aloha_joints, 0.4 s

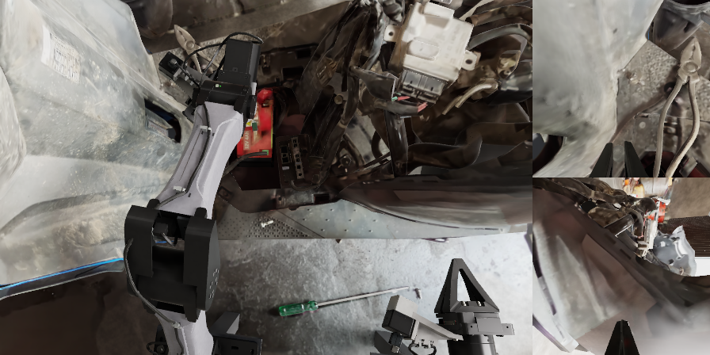R joints 13 6 18 -23 8 -84, 221 -174 215, 97 10 -20, 21 -7 98, 0. L joints -4 126 98 -43 -39 -59, 491 288 76, 28 63 -73, 89 -46 -5, 11. Camera 229 69 785, 17 8 -98, 11 -99 -6
[-0.067, 2.200, 1.705, -0.750, -0.686, -1.035, 0.12, 0.233, 0.110, 0.322, -0.405, 0.131, -1.460, 0.00]

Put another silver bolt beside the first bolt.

[-0.323, 1.854, 1.306, -0.625, -0.699, -1.204, 0.08, 0.233, 0.110, 0.322, -0.405, 0.131, -1.460, 0.00]
